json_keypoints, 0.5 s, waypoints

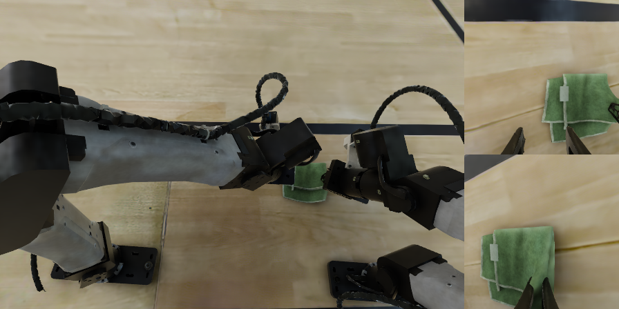R 214 -193 42, 44 19 -88, -17 -94 -28, 9. L 221 -63 67, 43 -34 -84, -10 -94 33, 41. Camera -25 42 562, 48 -1 -88, 6 -100 4
{"right": {"points": [161.7, -214.8, 147.3, 216.5, -179.0, 45.7, 211.6, -206.0, 37.6]}, "left": {"points": [169.9, -22.4, 166.9, 218.4, -91.8, 76.6, 224.6, -34.5, 56.5]}}

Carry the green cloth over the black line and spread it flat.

{"right": {"points": [167.3, -222.1, 139.2, 230.6, -184.8, 43.7, 228.4, -203.5, 37.0]}, "left": {"points": [171.3, -34.8, 171.1, 223.0, -103.2, 82.0, 228.1, -46.9, 61.9]}}
